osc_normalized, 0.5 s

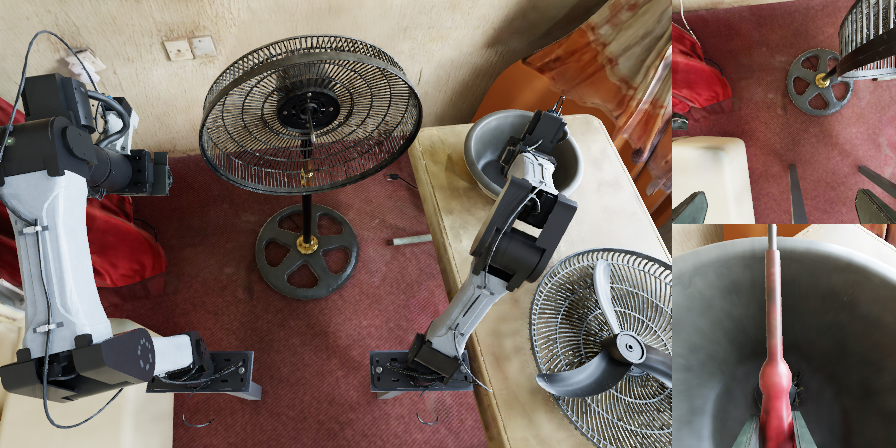R 478 -513 105, 60 -43 -68, -58 -81 0, 21. L 273 283 301, 45 2 -89, 3 -100 0, 92. Camera -99 -42 842, 47 -1 -88, -1 -100 1

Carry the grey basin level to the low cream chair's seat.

[-0.002, 0.003, -0.040, 0.003, 0.001, 0.000, 0.04, 0.000, 0.000, 0.000, 0.000, 0.000, 0.000, -1.00]
